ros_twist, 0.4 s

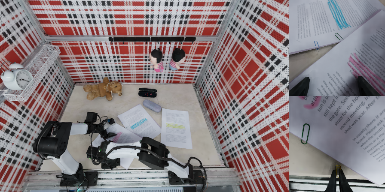R 71 122 13, -5 -1 -100, 16 -99 0, 7. L 300 150 16, 24 -73 -64, -95 -30 -1, 80. Camera -112 -52 899, 63 -2 -78, -2 -100 1

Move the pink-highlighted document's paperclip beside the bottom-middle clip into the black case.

right_twist: {linear: {x: -0.004, y: 0.000, z: 0.000}, angular: {x: 0.01, y: 0.02, z: 0.00}}
right_gripper: {position: 0.005}
left_twist: {linear: {x: 0.001, y: 0.000, z: 0.000}, angular: {x: 0.02, y: 0.00, z: 0.00}}
left_gripper: {position: 0.080}
